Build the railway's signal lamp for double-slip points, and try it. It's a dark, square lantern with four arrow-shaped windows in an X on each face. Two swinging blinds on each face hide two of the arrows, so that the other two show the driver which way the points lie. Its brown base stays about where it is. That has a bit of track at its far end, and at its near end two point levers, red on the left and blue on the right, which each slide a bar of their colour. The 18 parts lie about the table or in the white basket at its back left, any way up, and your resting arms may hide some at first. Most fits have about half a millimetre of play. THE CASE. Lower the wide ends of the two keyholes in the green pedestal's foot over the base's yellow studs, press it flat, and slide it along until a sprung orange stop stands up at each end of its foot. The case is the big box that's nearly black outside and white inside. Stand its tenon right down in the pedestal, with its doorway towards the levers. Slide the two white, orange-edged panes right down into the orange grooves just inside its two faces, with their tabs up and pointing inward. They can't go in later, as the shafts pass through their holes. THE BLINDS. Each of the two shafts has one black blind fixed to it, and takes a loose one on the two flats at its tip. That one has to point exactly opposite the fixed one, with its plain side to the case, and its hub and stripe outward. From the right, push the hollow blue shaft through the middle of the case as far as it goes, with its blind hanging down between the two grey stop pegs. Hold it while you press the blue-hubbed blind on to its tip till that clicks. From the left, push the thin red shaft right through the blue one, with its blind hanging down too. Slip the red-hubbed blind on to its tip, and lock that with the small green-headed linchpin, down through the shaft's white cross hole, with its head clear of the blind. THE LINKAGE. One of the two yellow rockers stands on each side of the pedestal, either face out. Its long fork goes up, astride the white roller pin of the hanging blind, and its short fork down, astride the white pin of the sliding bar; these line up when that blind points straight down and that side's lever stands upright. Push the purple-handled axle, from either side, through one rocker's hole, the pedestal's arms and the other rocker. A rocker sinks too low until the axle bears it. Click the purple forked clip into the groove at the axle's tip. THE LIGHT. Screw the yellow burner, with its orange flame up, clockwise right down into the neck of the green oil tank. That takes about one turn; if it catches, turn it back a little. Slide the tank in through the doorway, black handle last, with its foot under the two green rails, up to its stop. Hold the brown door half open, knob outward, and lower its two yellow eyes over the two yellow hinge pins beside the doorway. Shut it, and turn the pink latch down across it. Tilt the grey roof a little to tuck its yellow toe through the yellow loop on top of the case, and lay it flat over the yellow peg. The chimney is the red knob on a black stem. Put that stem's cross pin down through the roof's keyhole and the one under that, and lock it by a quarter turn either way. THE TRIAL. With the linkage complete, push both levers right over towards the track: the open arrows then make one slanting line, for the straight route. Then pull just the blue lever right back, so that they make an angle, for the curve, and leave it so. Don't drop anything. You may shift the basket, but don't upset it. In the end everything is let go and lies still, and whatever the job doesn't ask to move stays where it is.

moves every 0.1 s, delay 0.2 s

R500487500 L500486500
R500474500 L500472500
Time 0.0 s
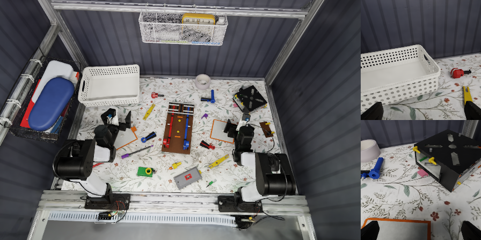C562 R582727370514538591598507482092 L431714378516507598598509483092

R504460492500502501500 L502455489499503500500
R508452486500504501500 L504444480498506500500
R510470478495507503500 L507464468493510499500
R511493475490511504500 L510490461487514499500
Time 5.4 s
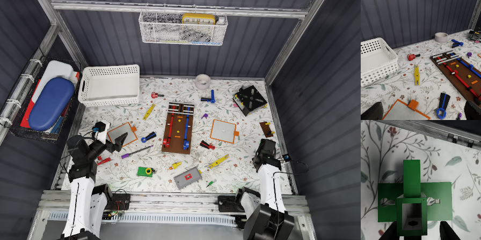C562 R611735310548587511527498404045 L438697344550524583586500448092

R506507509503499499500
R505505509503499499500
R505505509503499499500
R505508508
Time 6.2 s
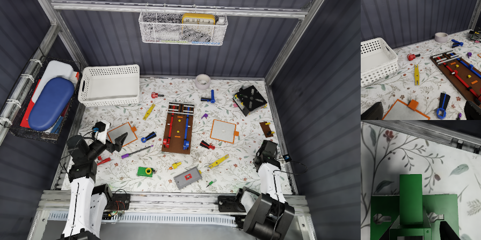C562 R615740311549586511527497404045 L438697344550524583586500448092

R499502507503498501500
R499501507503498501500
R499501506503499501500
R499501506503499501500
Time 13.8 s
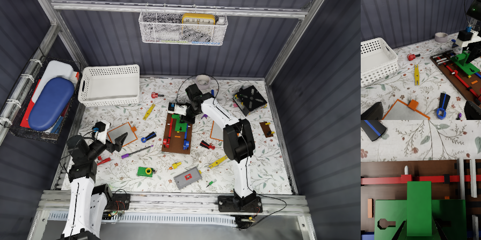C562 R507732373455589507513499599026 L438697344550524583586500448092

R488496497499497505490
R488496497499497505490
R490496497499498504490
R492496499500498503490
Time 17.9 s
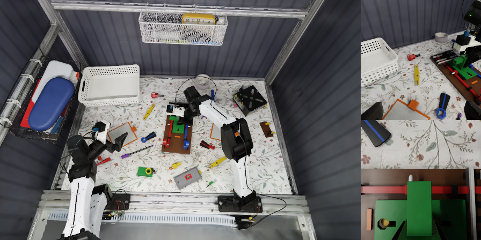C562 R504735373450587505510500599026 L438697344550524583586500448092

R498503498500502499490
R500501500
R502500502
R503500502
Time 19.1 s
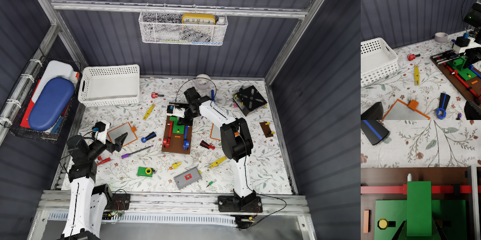C562 R504736373450586505511500599026 L438697344550524583586500448092

R500499502500500499490
R502499502
R502497502500501499490
R502497500
R503497499500502499490
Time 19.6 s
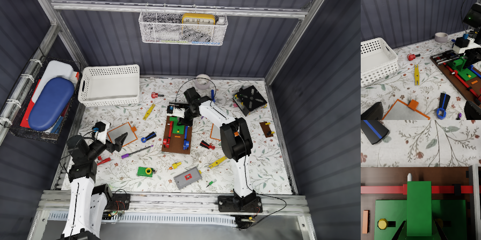C562 R504737373450587505511501599026 L438697344550524583586500448092

R501498498500501499490
R500499498
R499500498500499499490
R499500498
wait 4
R502502500
R503504502501500500490
R504506500500500499490
R504509498
R503509498499500498490
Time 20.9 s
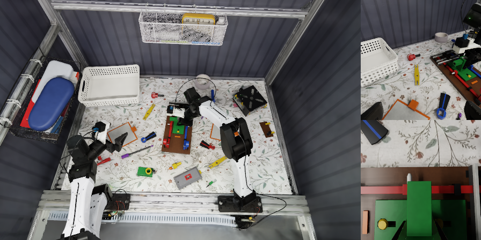C562 R504737373450587505511501599026 L438697344550524583586500448092

R504511497499500497490
R505512496498500496490
R506512496498500496490
R507515495497500496490
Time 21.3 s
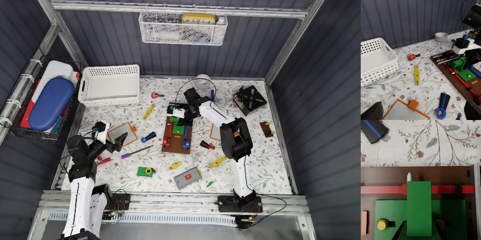C562 R504737373450587505511501599026 L438697344550524583586500448092

R509517494496500495490
R508518494496500494490
R508518494496501495490
R507517495497501495490
R507517495497501495490
R508517494496501495490
R508518494496501495490
R508517495497501495490
R507517495497501495490
R500500500500500500490
hold
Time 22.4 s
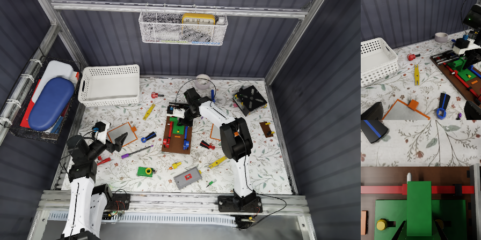C562 R504738373450586505510500599026 L438697344550524583586500448092

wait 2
R504512490496500496490
R507522482492500493490
R510526479490500492490
R510526475489499492490
R510525470487497493490
R509525465486495493490
R508525460484494493490
R508525459484497493490
R508525459483499493490
R507525458483502493490
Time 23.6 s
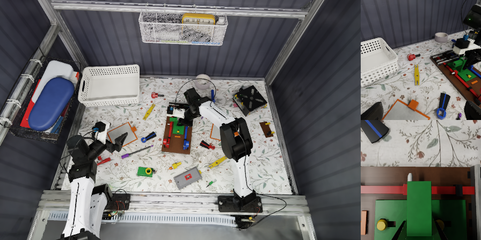C562 R504738372449586505509500600026 L438697344550524583586500448092

R507525458482504493490
R507526455481502493490
R507526453480500492490
R507526451479499492490
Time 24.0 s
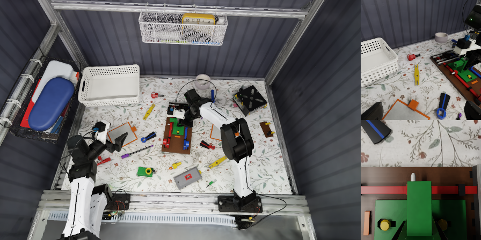C562 R504737372449586506511500599026 L438697344550524583586500448092

R507527448478497492490
R506527445478496492490
R506527443477496492490
R506527443477495492490
R506526443477495492490
R506526443477495492490
R506526443477495492490
R506526443477495492490
R506526443477495492490
R506526443477495492490
R506526443477495492490
R506526443477495492490
R506526443477495492490
R506526443477496492490
R505521455482497494490
R505517464485497495490
R505514472488498496490
R505515471488498495490
R505513476490498496490
R504511481492499497490
R504510484493499497490
R503509487494499498490
R503507490495499498490
R503506492496500498490
R503505495497500499490
R502504498498500499490
R502504498
R501504498
R501504497
R501504497
R501504497
R501504497
R501504497
R502504498
R502504498
R502509489495501497490
R503514480492501495490
R505520473488503494490
R508523468486504492490
R508525466485504492490
R509524467485500492490
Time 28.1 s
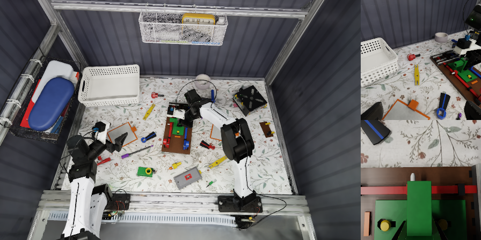C562 R504737372448585507512500599026 L438697344550524583586500448092

R510523468485496492490
R509523468484493492490
R509522468485490492490
R508522465484491493490
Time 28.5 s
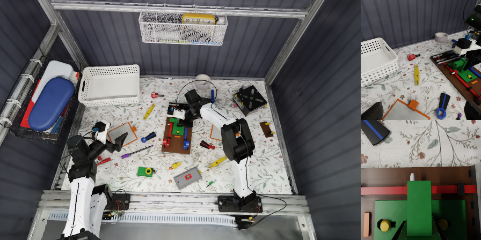C562 R504737372449586506511500599026 L438697344550524583586500448092

R508523462484492493490
R508524460483493493490
R508524458482493493490
R508525456481494493490
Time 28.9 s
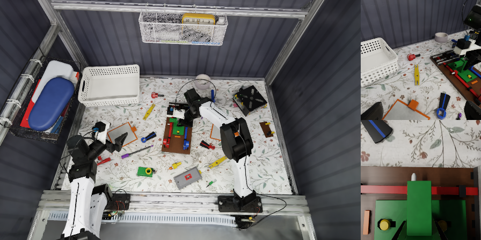C562 R504738372449586504508500600026 L438697344550524583586500448092

R508525454481495493490
R508526452480497493490
R508527450479498492490
R508527448479498492490
R507526448479499492490
R507526448479499492490
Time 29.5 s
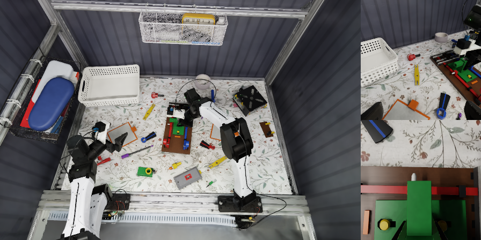C562 R504738372449586504508500600026 L438697344550524583586500448092

R507526449479498492490
R507526449479497492490
R507526449479497492490
R507527449478497491490
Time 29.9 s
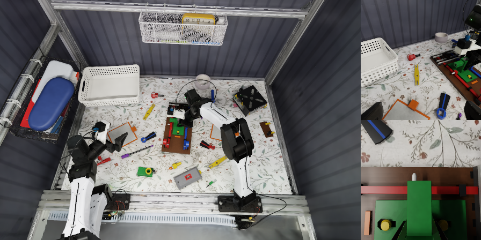C562 R504737371448585505510500600026 L438697344550524583586500448092

R507526449479497492490
R507527449478497491490
R508528448478497491490
R507527449478497491490
R508528448478497491490
R507523459482498493490
R507519468486499494490
R506516474488499495490
R505515475489499495490
R505513480491499496490
R504511484493499497490
R504509487494500497490
R503508490495500498490
R503506492496500498490
R503505495497500498490
R502504498498500499490
R502502500499500499490
R502502500
R501502499
R501502499
R501502499
R501502499
R500502499
R500502499
R501502499
R501502499
R505513492496500496490
R509523484492500493490
R514533478489501489490
R519543472486501486490
R519545463482499486490
R520547455478498485490
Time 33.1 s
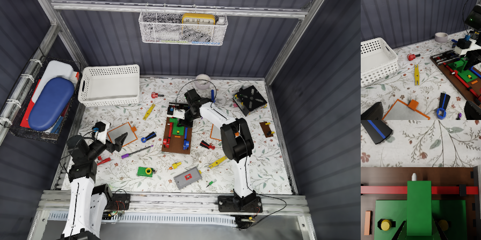C562 R504738371449586505510500600026 L438697344550524583586500448092

R520550447475497485490
R521549448475497485490
R521549448476497485490
R521550448476498485490
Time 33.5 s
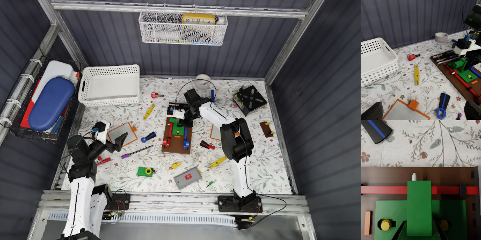C562 R504738371449586504510501600026 L438697344550524583586500448092

R521549449476498485490
R521549449476498485490
R521548449476498485490
R521549448476498485490
R521549449476498485490
R521549449476498485490
R521549449476498485490
R521549449476498485490
R521549448476498485490
R521550448476498485490
R500500500500500500490
R500500500
R501502497
R501501497
R501501497
R502506488495499498490
R504510478491499497490
R505515470487499496490
R506519461483498495490
R506519461483498495490
R507519458482499494490
R508520454480499493490
R509521451479500492490
R510522447477500491490
R511523444476501490490
R511523440474501489490
R511523441474501489490
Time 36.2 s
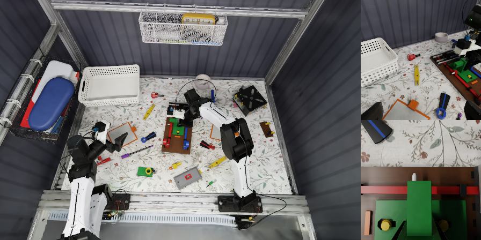C562 R504738371449586505510501600026 L438697344550524583586500448092

R511523442475499491490
R510522443475498493490
R509521442475497494490
R507520443475496495490
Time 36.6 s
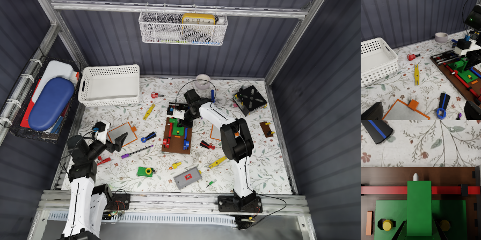C562 R504738371449586504510501599026 L438697344550524583586500448092

R506519443475495496490
R504519442475493498490
R504519441475494497490
R504520440474495496490
R505520440474495495490
R506520440474496495490
R507521440474497494490
R508521439474498493490
R507521439474497493490
R507520440474497493490
R507521440474497493490
R507521439474497493490
R507521440474497493490
R508521440474497493490
R508521439474497493490
R507521439474497493490
R506520439474497494490
R505518438474496494490
R504517437474496495490
R504516437474495495490
R503514436474495496490
R502513435474494496490
R502513435474495496490
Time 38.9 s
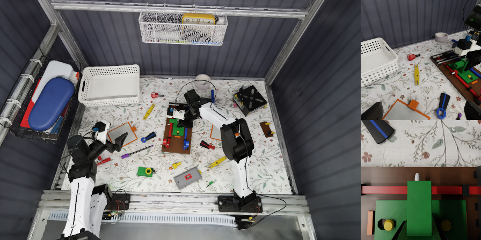C562 R504738371449586504510501600026 L438697344550524583586500448092

R502513434474495496490
R502513434474495496490
R502514434473496496490
R502514434473496496490
R502514434473496496490
R502514435473496496490
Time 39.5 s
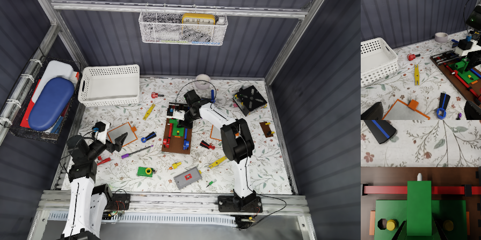C562 R504737370449586504510501600026 L438697344550524583586500448092

R502514435473496496490
R502514435473496496490
R502514435473496496490
R502514435473496496490
R502514435473496496490
R502514435473496496490
R502514435473496496490
R503512446477497496490
R504510457481498497490
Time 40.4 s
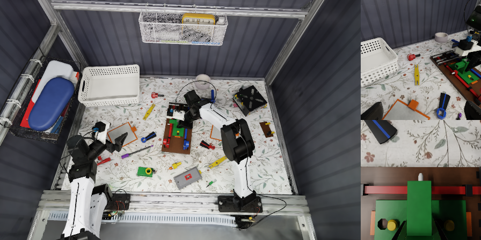C562 R504738370449586505510501600026 L438697344550524583586500448092

R503510457481498497490
R503508464485498497490
R503507471487499498490
R503506476489499498490
R502506476490499498490
R502505480491499498490
R502505483493499498490
R502504486494499499490
R502503489495500499490
R502503492496500499490
R502502494498500499490
R502502495
R502502495498500499519
R502502495498500499519
R502502495498500499518
R500496498
R498493500
R498493500
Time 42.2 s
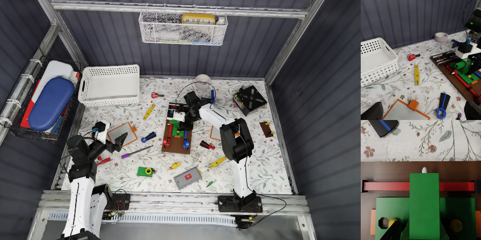C562 R505740368450587502510503599044 L438697344550524583586500448092

R498493500
R498493499
R498493500
R498493500
R498494500
R498494500
R499494500
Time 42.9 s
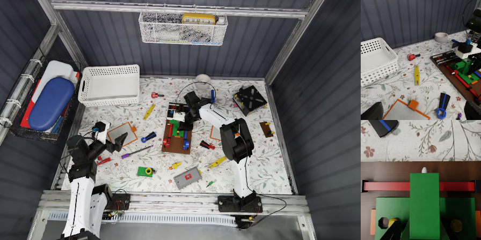C562 R505740368450587502510503599044 L438697344550524583586500448092

R498494500
R498495501
R498496502
R499497503
R499497503
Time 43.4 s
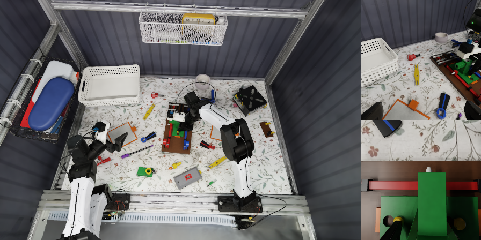C562 R505739367451587501510504599044 L438697344550524583586500448092

R499498502
R499498502
R499498502
R499499502
R499499502
R499499502
R499499502
R499499502
hold
R507488501
R515476501
R523467500502506501500
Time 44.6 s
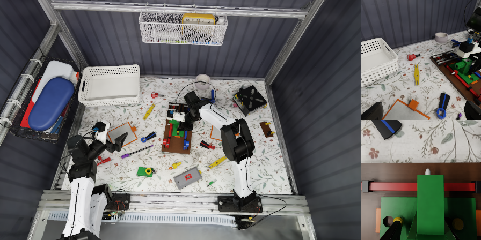C562 R505739367450587502510503599044 L438697344550524583586500448092

R529461500505511502500
R531466499507517502500
R530476499507521501500
R528484503508524500500
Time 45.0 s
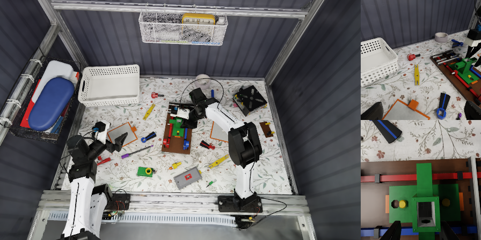C562 R511725366447584510517499598044 L438697344550524583586500448092

R528487507509526500500
R529486510510528500492
R530482513511529501492
R531481514511530501488
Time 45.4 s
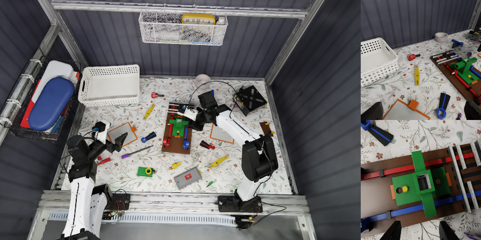C562 R519718363450581530541492591039 L438697344550524583586500448092

R532481514511530501492
R534482514511530501488
R535483514511531501492
R537485516511531501495
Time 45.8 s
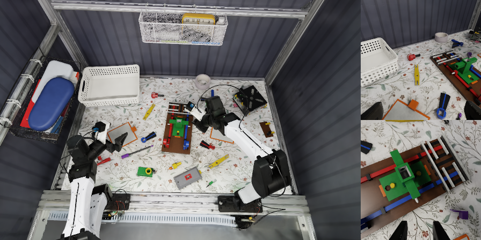C562 R526711364456577547560486579026 L438697344550524583586500448092

R538485518512531501500
R540489521512531501500
R541491523512532501500
R541495527512532501500
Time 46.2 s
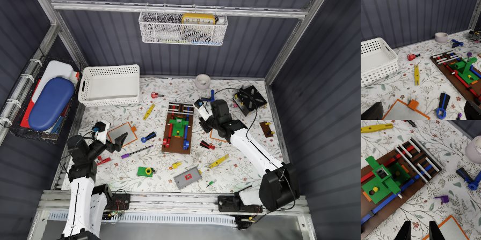C562 R536705366470569565580481557022 L438697344550524583586500448092

R541497529513532501500
R540500531513531501500
R538503532514531501500
R535507534514532501500
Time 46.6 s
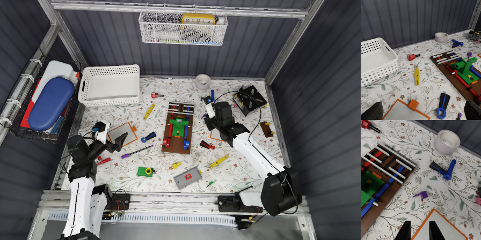C562 R544705370485564576591478536022 L438697344550524583586500448092

R533514534513532501500
R531518533512532501500
R529518532513532502500
R528517531514532502500
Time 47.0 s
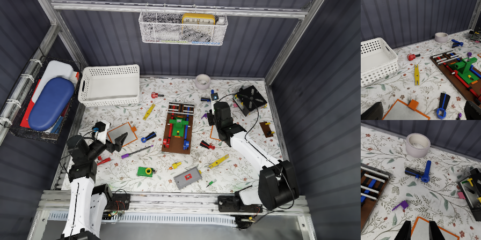C562 R552709379507555583597478506022 L438697344550524583586500448092

R529516530515532502500
R529515530516533502500
R527511530517533502500
R526508531518533502500
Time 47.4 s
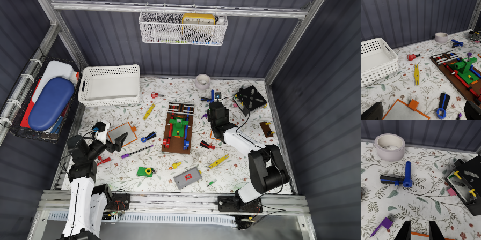C562 R559717387528549583596480479022 L438697344550524583586500448092

R526506530518533502500
R526508527517533502500
R527512524516533502500
R527515522515533501500
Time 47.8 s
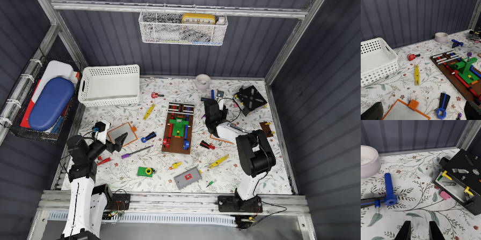C562 R563721395545541579589486456022 L438697344550524583586500448092

R528518520514533500500
R528520517513533500500
R530523514512533499500
R531524511510532498500
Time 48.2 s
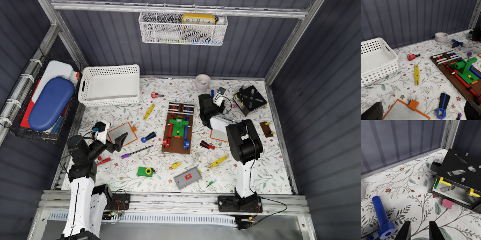C562 R567725406564533569573500432022 L438697344550524583586500448092

R529525507507528497500
R527524502504524496500
R522520496501519495500
R521518494499514493500
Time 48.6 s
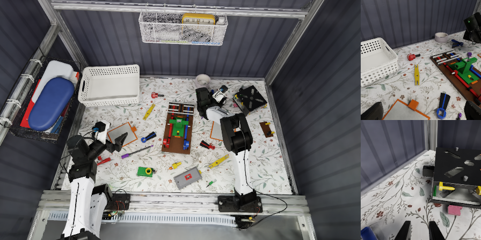C562 R571729412576530558558510419022 L438697344550524583586500448092

R519517494498510493500
R519517495498508492500
R518517498498507493500
R517516500498506493500
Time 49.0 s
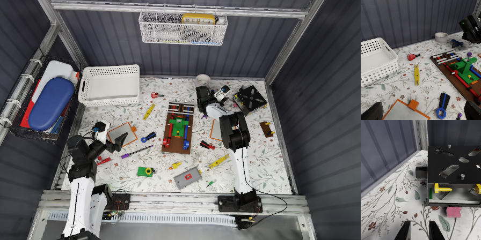C562 R575731413579530553552511415022 L438697344550524583586500448092

R516515501498505493500
R515514502498505493500
R512513500498505493500
R509513499498504494500
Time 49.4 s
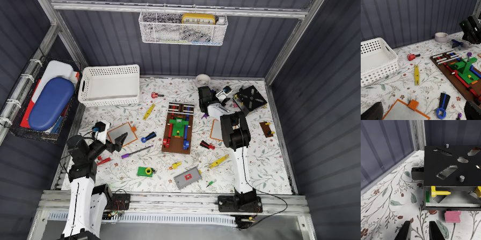C562 R577732414580529552551511415022 L438697344550524583586500448092

R508513497498504494500
R507512497498504494500
R507513496497504494500
R508514496497504494500
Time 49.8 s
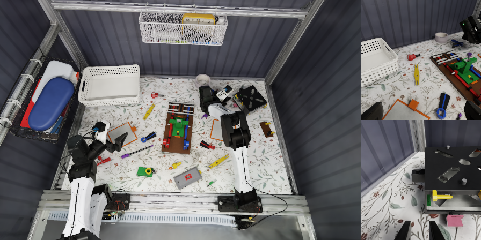C562 R578732415580528552551511415022 L438697344550524583586500448092

R508512495497504494500
R506506496498504495500
R504499498500503497500
R502495499
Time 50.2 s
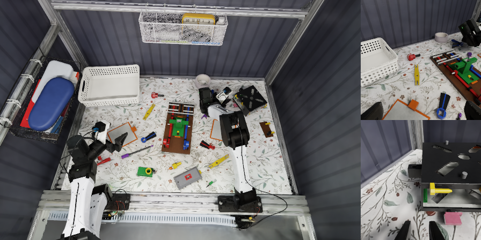C562 R579736414583527549549506413022 L438697344550524583586500448092

R501497500
hold
hold
hold
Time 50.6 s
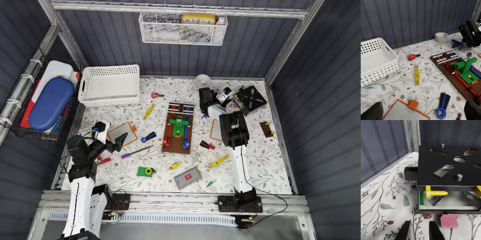C562 R580735413584525548548506413022 L438697344550524583586500448092

R508501507
R514502512501500501500
R514502512
R514507512
R509509511499497502500
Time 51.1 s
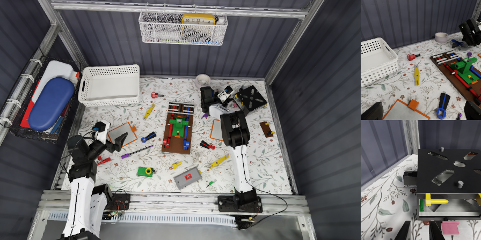C562 R585734415586524546546507411022 L438697344550524583586500448092

R506510512500496502500
R501508511500496503500
R501507510500496503500
R501507510500496503500
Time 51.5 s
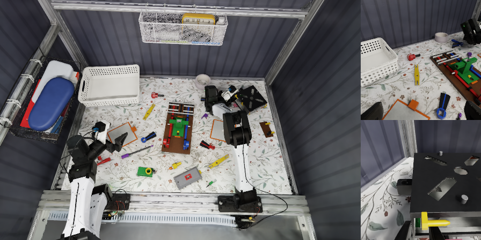C562 R588735417586524546546506411022 L438697344550524583586500448092

R502508510500496502500
R503509510500497502500
R503509510500497502500
R501507509500497503500
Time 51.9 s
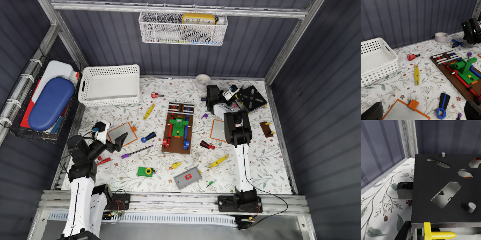C562 R590736418586524546546506411022 L438697344550524583586500448092

R499506507500496503500
R497505506501496503500
R497504505500497502500
R497504504501497502500
